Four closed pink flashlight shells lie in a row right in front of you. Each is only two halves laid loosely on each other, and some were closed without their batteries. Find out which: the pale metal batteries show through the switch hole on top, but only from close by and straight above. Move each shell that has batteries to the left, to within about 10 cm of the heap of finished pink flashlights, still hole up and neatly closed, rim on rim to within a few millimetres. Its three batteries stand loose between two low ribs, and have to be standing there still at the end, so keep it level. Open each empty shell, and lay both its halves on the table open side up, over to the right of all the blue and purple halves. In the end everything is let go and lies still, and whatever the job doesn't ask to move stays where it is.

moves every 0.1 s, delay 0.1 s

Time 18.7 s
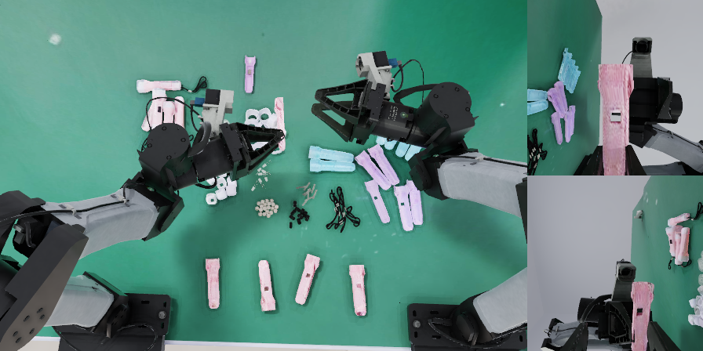C572 R521655331404501528501600500048 L509663317592508537508400501018

R499503503 L507488510499501493490
R500502502 L507488510499501493490
L506488508500501494490
L505490505500502496490
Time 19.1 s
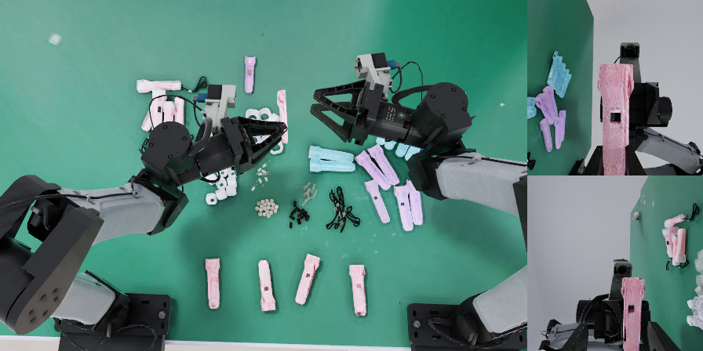C572 R521656332404502530501600498048 L510662320592503538502400501018

L504491504500502497490
L504490504500502497490
L505491503
L505490503
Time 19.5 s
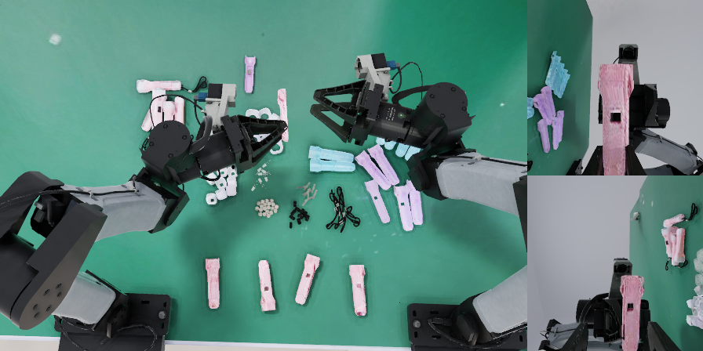C572 R521656332405502530502600498048 L510661320593502538501400502018

L504493502
L502496500
hold
hold
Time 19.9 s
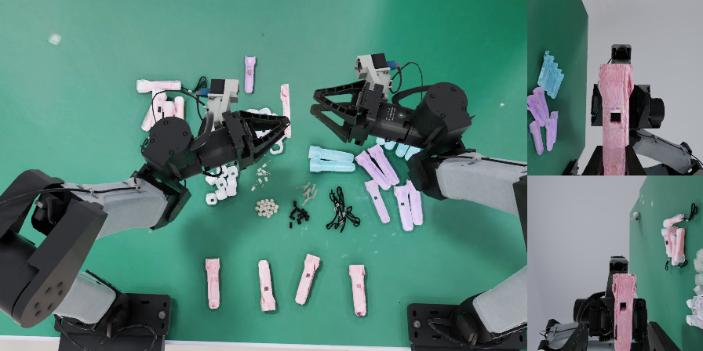C572 R521656332405502530502600498048 L511659321593500537499400502018

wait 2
R493501499
R486503498
R482503498500501500500
R483501500
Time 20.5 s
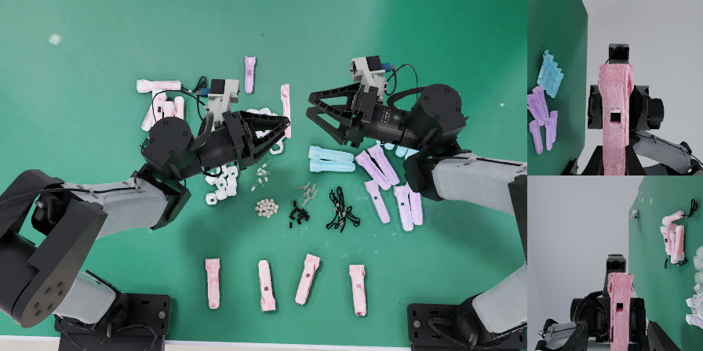C572 R518658331404503528502600497048 L511659321593500536499400502018

R486498502501503501500
R491498504501503501500
R493498504
R493497504
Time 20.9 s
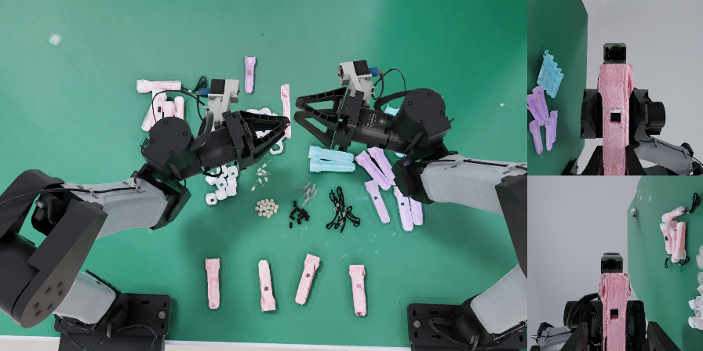C572 R514659330404504529503600496048 L511659321593500536499400502018

R491497502
R492496502500502501500
R493496502
R493496503
